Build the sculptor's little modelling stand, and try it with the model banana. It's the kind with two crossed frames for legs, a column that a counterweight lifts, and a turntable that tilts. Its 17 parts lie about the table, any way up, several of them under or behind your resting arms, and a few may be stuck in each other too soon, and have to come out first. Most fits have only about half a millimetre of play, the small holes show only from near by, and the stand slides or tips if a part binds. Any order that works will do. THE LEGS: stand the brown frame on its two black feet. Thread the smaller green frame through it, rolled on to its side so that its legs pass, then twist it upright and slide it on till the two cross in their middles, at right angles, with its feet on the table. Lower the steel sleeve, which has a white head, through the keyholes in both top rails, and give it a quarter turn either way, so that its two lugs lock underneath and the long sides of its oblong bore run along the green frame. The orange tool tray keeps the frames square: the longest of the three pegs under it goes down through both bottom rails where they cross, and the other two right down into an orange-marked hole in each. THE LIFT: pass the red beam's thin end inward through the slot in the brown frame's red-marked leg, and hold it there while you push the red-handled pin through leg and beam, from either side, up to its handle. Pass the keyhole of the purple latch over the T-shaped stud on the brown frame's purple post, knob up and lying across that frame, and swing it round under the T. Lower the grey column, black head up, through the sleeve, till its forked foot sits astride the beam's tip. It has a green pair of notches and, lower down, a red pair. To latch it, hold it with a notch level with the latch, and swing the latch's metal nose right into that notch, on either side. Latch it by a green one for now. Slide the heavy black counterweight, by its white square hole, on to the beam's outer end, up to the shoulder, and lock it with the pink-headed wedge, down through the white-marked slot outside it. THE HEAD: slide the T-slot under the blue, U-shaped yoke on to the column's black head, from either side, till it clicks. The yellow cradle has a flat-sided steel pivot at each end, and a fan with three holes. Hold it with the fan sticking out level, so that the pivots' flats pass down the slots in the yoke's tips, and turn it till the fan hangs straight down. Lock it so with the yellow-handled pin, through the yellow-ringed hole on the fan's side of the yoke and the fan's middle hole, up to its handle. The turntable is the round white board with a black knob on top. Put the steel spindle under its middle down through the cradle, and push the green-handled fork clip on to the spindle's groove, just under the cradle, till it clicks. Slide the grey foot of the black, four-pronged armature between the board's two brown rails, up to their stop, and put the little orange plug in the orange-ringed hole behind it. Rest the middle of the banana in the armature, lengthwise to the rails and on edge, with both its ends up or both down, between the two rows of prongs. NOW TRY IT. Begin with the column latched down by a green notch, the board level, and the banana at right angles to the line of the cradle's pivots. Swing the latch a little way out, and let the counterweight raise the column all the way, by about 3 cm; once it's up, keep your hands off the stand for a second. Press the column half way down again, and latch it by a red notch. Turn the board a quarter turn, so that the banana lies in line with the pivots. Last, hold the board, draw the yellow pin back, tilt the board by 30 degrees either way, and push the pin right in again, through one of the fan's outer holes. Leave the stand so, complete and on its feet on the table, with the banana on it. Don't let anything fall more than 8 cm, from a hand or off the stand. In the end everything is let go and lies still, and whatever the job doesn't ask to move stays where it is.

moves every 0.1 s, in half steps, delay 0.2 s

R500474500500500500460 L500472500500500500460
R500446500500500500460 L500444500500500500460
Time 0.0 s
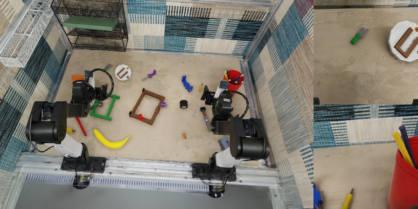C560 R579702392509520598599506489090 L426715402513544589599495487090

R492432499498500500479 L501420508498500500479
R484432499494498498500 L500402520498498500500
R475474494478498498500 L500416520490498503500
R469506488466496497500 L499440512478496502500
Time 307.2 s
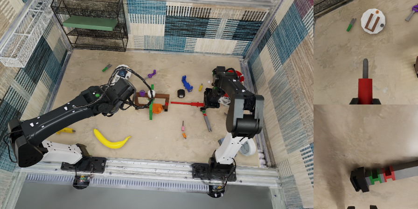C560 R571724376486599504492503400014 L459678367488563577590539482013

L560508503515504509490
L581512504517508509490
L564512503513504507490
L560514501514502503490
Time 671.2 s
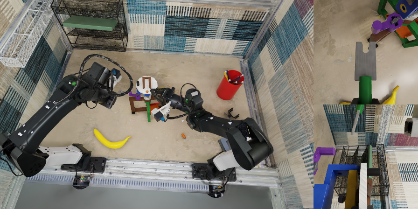C560 R498678367410500543500400500007 L458679356525588540587499450011

L559510485524484496490
L537500505521480492490
L542498519523478488490
L544500525525478488490
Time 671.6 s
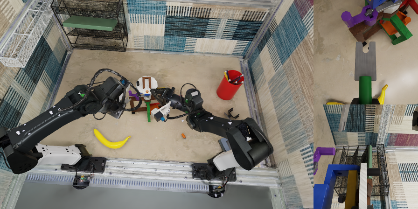C560 R498678367410500543500400500007 L467682349524587544586502449011

L542502519521484490490
L540500521521484490490
L534496525521482488490
L526496522519484490490
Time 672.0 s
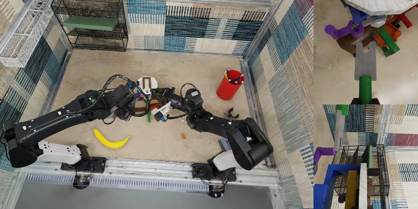C560 R498678367410500543500400500007 L475683349525582552589502454011

L524498518517488491490
L518496519517488491490
L518496519515488493490
L511498517514490495490
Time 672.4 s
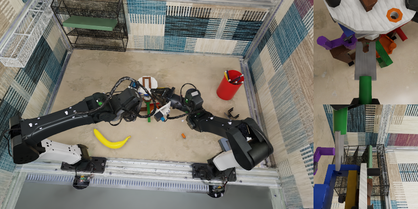C560 R498678367410500543500400500007 L480683351526578558591501458011

L509498517514490495490
L509496515513490493490
L511496515514490495490
L511498515514492495490
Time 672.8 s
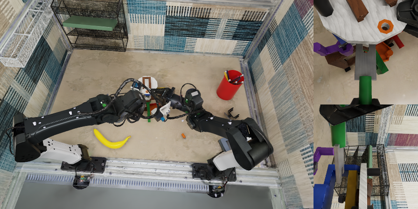C560 R498678367410500543500400500007 L483684352526575561592500461011

L505498514512492497490
L499496512510492497490
L495496510508494497490
L493496509508494499490
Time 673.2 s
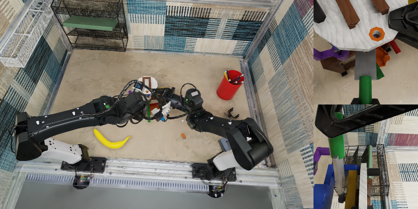C560 R498678367410500543500400500007 L486684353527572564593499462011

L493498509508496499490
L491498507506496502490
L493496507506496500490
L494492504
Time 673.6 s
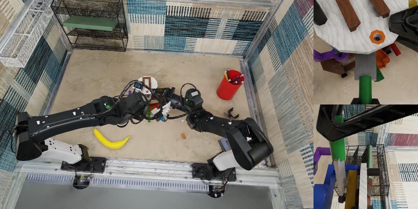C560 R498678367410500543500400500007 L486684353526571565593499463011

L496494502
L498494500
L498494498
L500496498
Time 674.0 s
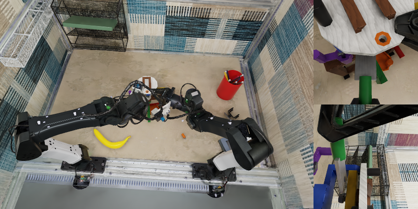C560 R498678367410500543500400500007 L485684354525570567593501465011

hold
hold
hold
hold
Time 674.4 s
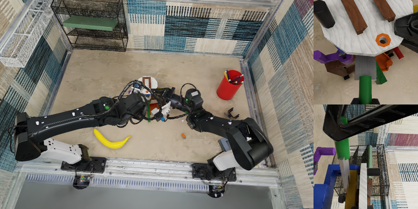C560 R498678367410500543500400500007 L485683354526569567594500465011

L500506504498502500490
L499510508496504498490
L503508512496506498490
L507504515498506498490
L511498513
L511500507
L508502505
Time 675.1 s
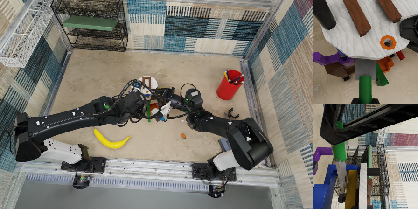C560 R498678367410500543500400500007 L485684355526570567593499464011

L506502506
L506502506
L506502506
L504502504
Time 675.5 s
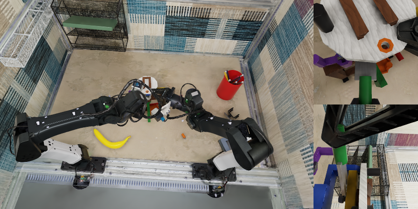C560 R498678367410500543500400500007 L485684356527570566593498463011

L504502504
L504500502
hold
hold
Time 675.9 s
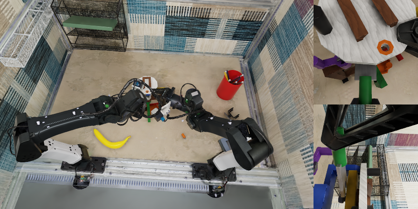C560 R498678367410500543500400500007 L485684356528570566593498462011

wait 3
L502498504
L503498508
L505498514
L507496517
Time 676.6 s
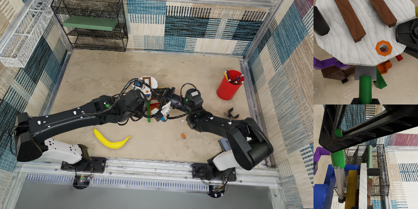C560 R498678367410500543500400500007 L486685356528570566593499462011

L510494519
L509494515
L505494510
L504494504
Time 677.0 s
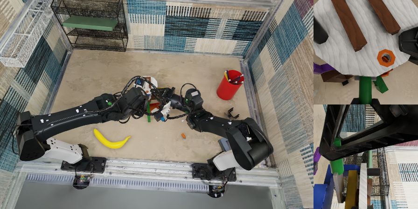C560 R498678367410500543500400500007 L487685359527571565593499462011

L502494502
L502494504
L502494504
L502494502
L502496502
L500496502
L502496502
L502496502
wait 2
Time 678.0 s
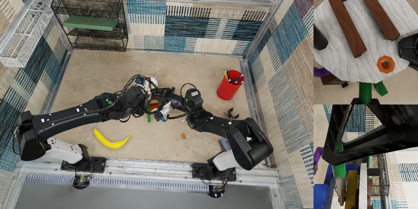C560 R498678367410500543500400500007 L487685360528570565593499462011

hold
L502498504
L503500508
L505500512500498498490
L505502514
L505502514500498498490
L507502513
L505502514500500496490
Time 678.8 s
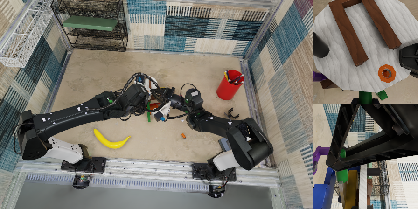C560 R498678367410500544500400500007 L488684361528570566593498463011

L507502515
L505502512
L502502506
L502502506
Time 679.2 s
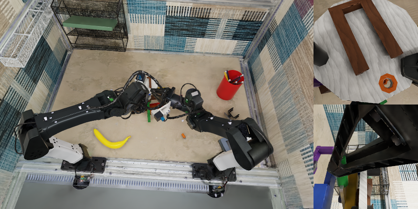C560 R498678367410500544500400500007 L488684363529570565593496463011

L502502506
L502502506
L502502506
L502502506
L502502504
L502502504
hold
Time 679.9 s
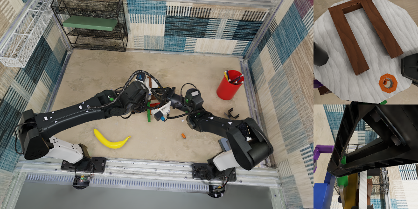C560 R498678368410500544500400500007 L489684363529570565593496463011

hold
hold
hold
hold
hold
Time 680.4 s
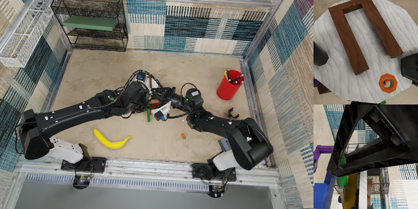C560 R498678368411500545500400500007 L489685364529570565593496463011

hold
R500500496500498500521 L498500500500498500521
R500500498500500500521 L500500500500500500521
R500498500502500500516 L498498498500500500517
R502486506506504504500 L493498491
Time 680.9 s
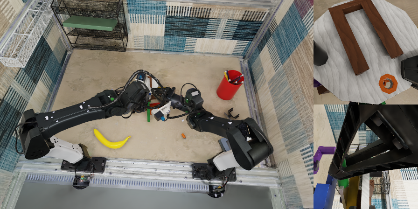C560 R498679367410502544499400502018 L489685364529569566593496463022

R502482506506504504500 L491498487
R504482506506504504500 L491498487
R512482501506504504500 L488490479
R522482496506504504500 L486482475
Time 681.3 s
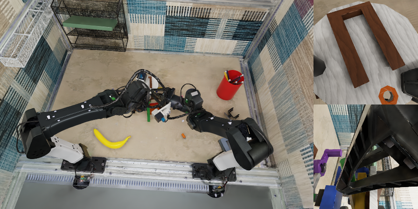C560 R498680367410503543498400503026 L490685365530569566593495463031

R531484491506504504500 L486472471
R537482489506504504500 L486470471
R533484487506502504500 L484476475
R527484488506500502500 L484482479
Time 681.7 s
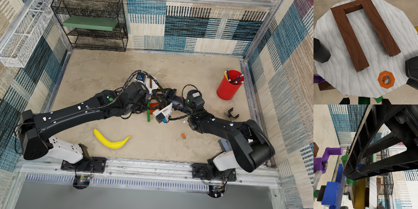C560 R500680366410503544498400503026 L489683362530569566593496463031

R523488488 L485486483
R521488490 L487486483
R521494488 L489484483
R521496488 L489484483
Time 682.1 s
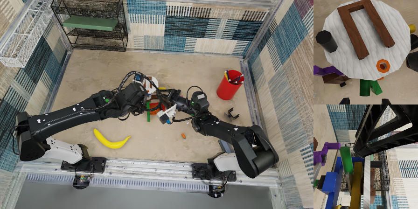C560 R504679365411501545499400501026 L487680359530569566593496463031

R517498491 L489488487
R512496495 L491492493
R508498495 L494496494
R506498498 L496496496
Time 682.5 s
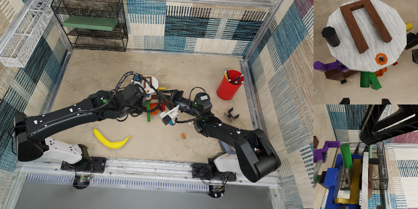C560 R507678363410501544499400500026 L486678357529569566593496463031

R508498497 L496496496
R508496499 L496496496
R506496500 L498496496
L498496498
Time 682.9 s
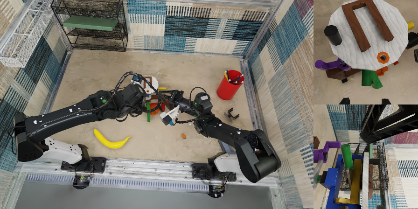C560 R507678363410501544499400500026 L486678357529570566593496463031

hold
hold
hold
hold
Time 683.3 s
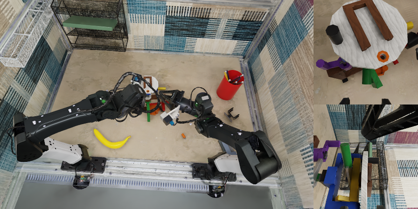C560 R507678363410501544499400500026 L486677357529569566593496463031

R516506505486508503540
R533514511470516506540
R545520516459522509528
R548526522451526510508
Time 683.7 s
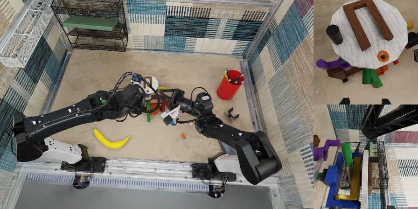C560 R508678363411501545499400500046 L486677357529570566593496463031

R548534526447528510500
R548538526445530512500
R550540528445532514500
R550540526445532514500
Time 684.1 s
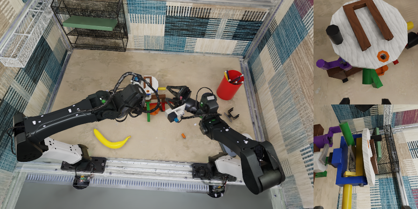C560 R516679365416507554505402520073 L486677357529570566593496463031

R550538526447532516500
R550536524449534516500
R550532524449534518500
R552530524451536518500
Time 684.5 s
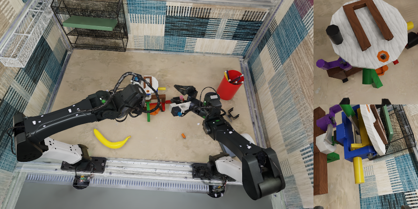C560 R523684368424516563516410541073 L486677357529570566593496463031

R552526524453536520500
R552520524457538519500
R550512524460538521500
R552508524462540521500
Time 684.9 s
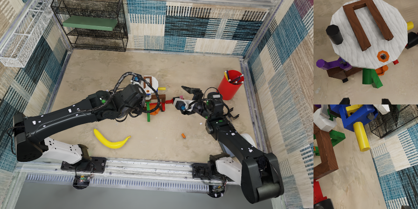C560 R531690371434527571530423557073 L486677357529570566593496463031

R552508522464540521500
R554510520464540521500
R553510516464542523500
R553508516466542523500
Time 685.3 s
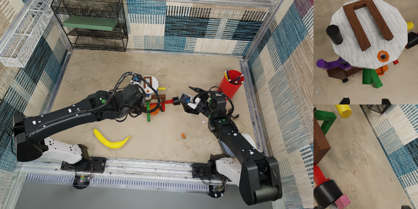C560 R539693373445536576547438563073 L486677357529570566593496463031

R553506512468542523500
R555506512468544523500
R555506510470544522500
R555506508470546520500
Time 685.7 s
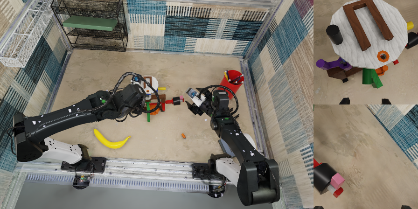C560 R547696374457545578564455562073 L486677357529570566593496463031

R557506506470546520500
R556506504472546520500
R558506501474548520500
R556510498474548520500
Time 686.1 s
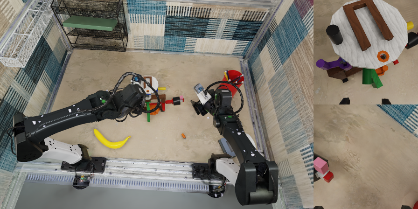C560 R555699375469554578580471552073 L486677357529570566593496463031

R554508498474548520500
R556506496476550520500
R556506496475550518500
R556510492475550518500
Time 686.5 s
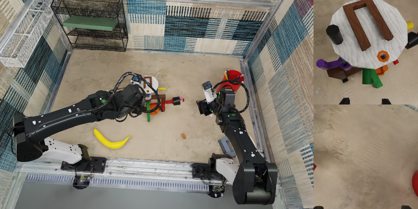C560 R563701373480562576592485536073 L486677357529570566593496463031

R555510490475552518500
R555508488475552516500
R555508488477552516500
R555508486477554516500
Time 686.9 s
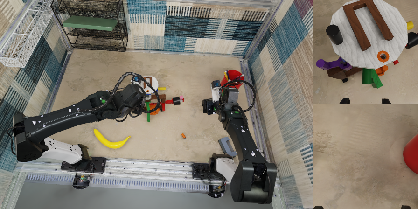C560 R571703372492570571599497515073 L486677357529570566593496463031

R555508484479554514500
R553506482479554514500
R553504482481554512500
R555504480481556510500
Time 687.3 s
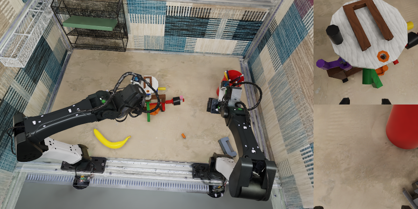C560 R578704369503578563599505490073 L486677357529570566593496463031

R552504478483556509500
R552504478483556507500
R552502478483558507500
R552502478482558505500
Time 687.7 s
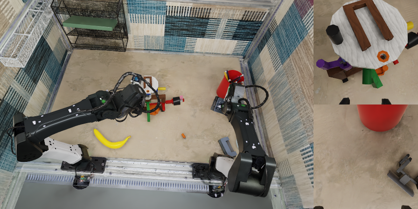C560 R586706366512584553593508465073 L486677357529570566593496463031

R553504480482558503500
R552504478484558501500
R553508482484558501500
R551508486484558499500
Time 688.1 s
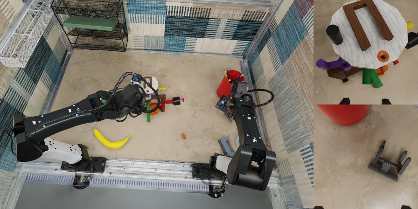C560 R593707363521589541580508441073 L486677357529570566593496463031

R540504493488544497500
R530506502492534497500
R523508506496526494500
R521510512496522494500
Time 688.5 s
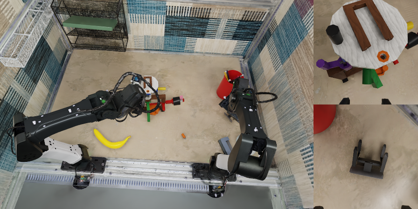C560 R598709361527592529565505424073 L486677357529570566593496463031

R521508514496520494500
R520504519498518494500
R520502520499516492500
R518504521499514492500
